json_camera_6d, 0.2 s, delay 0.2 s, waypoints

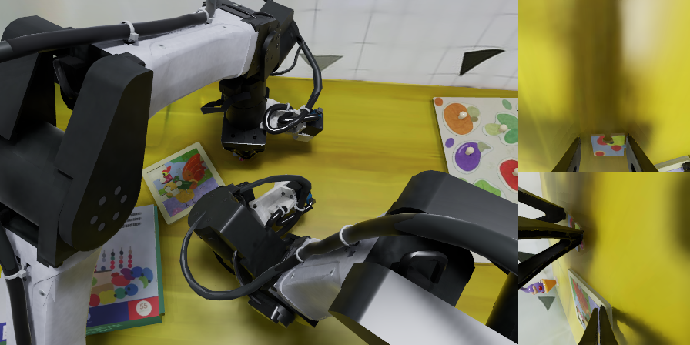R -57 31 610, -32 -43 85, 24 83 51, 0. L -20 -50 648, 0 41 91, -5 91 -41, 39. Camera 579, -1 -43 -91
{"right": {"position": [-0.057, 0.031, 0.610], "rotation": [0.918, -0.364, 0.159, 0.241, 0.828, 0.506], "gripper": 0.000}, "left": {"position": [-0.020, -0.050, 0.648], "rotation": [0.999, 0.050, -0.020, -0.054, 0.909, -0.414], "gripper": 0.039}}

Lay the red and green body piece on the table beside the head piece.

{"right": {"position": [-0.055, 0.033, 0.612], "rotation": [0.917, -0.370, 0.151, 0.255, 0.832, 0.492], "gripper": 0.000}, "left": {"position": [-0.032, -0.056, 0.617], "rotation": [0.999, -0.037, -0.026, 0.023, 0.919, -0.394], "gripper": 0.039}}
